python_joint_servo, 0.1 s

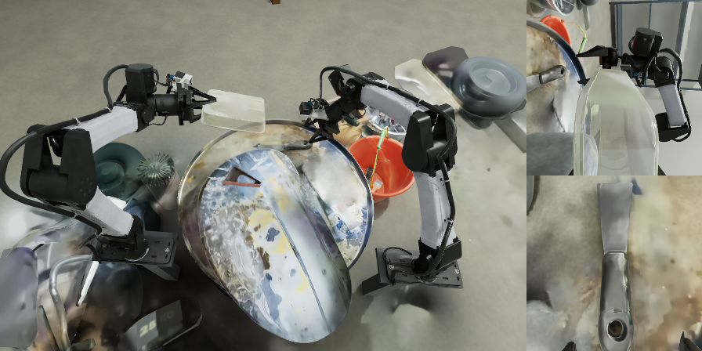R joints 27 136 115 -57 -35 -71, 406 -83 487, -11 60 -79, 98 20 2, 62. L joints -5 89 53 5 66 -61, 359 216 640, 29 -94 -21, 4 -20 98, 36. Camera -195 42 1253, 49 2 -87, 7 -100 2
right.servo_j([0.473, 2.373, 2.009, -0.995, -0.612, -1.231])
right.gripper.move(0.062)
left.servo_j([-0.081, 1.549, 0.929, 0.093, 1.150, -1.070])
left.gripper.move(0.036)

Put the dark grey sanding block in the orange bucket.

right.servo_j([0.481, 2.378, 1.828, -0.796, -0.711, -1.183])
right.gripper.move(0.063)
left.gripper.move(0.029)
